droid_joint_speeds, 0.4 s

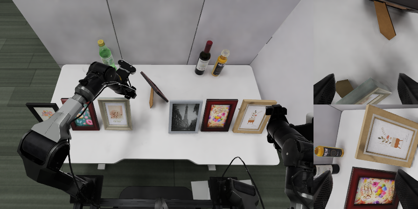R joints -15 49 -51 -5 52 68, 228 -394 296, 69 -26 -68, -73 -23 -65, 71. L joints -24 98 -88 -2 64 14, 376 139 215, 25 -16 -96, -56 -83 -1, 71. Camera 3 -5 848, 44 2 -90, 3 -100 -1

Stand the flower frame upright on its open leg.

[-0.01, 0.01, 0.01, 0.01, -0.02, -0.02, 0.26, -0.05, 0.09, -0.10, -0.03, -0.08, -0.71, 0.28]
